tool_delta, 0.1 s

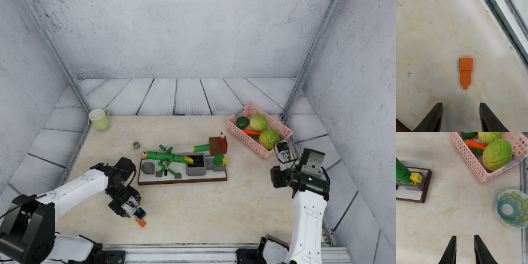R 288 680 388, -11 75 66, 98 0 17, 21. L -261 823 293, 21 97 -15, -61 0 -79, 46. Camera 881, 0 76 65, 100 0 0

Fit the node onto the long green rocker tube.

R500500500500500500499 L502507502500500502501
